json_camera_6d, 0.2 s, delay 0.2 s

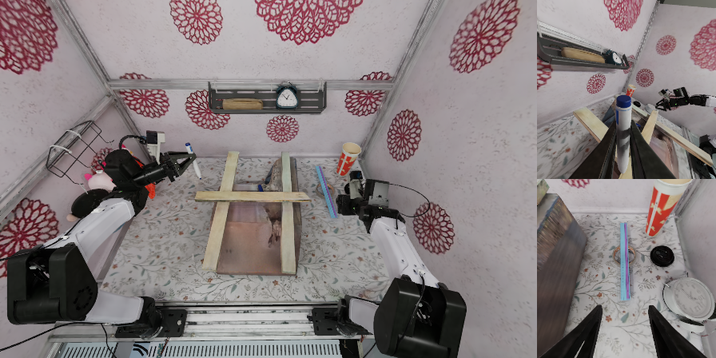R 292 82 754, -4 -8 100, 100 -1 4, 61. L -249 -73 651, 83 -44 34, 52 41 -75, 14. Camera 796, 0 -64 -77
{"right": {"position": [0.292, 0.082, 0.754], "rotation": [-0.012, -0.997, -0.076, 0.999, -0.015, 0.036], "gripper": 0.061}, "left": {"position": [-0.249, -0.073, 0.651], "rotation": [-0.192, -0.802, -0.566, 0.517, 0.407, -0.753], "gripper": 0.014}}

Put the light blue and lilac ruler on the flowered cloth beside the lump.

{"right": {"position": [0.288, 0.115, 0.844], "rotation": [-0.039, -0.988, -0.148, 0.998, -0.046, 0.046], "gripper": 0.063}, "left": {"position": [-0.249, -0.074, 0.650], "rotation": [-0.192, -0.802, -0.566, 0.517, 0.407, -0.753], "gripper": 0.000}}
